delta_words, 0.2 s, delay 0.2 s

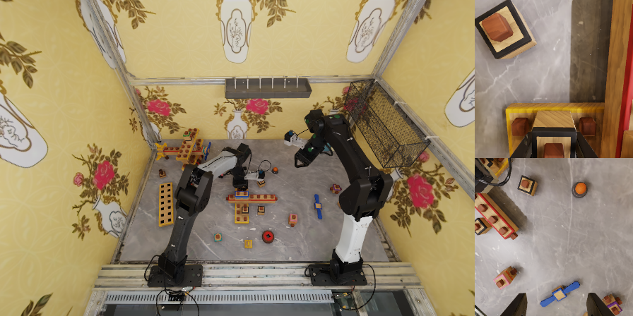R 258 653 529, -21 97 12, 66 5 75, 47. L 21 835 525, 25 97 -1, -3 0 -100, 31. Camera 882, -1 76 65, 100 2 0

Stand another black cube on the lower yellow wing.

R right 0 tipaway 0 close 1 L right 1 down 1 tipaway 1 ccw 1 tipright 1 close 31
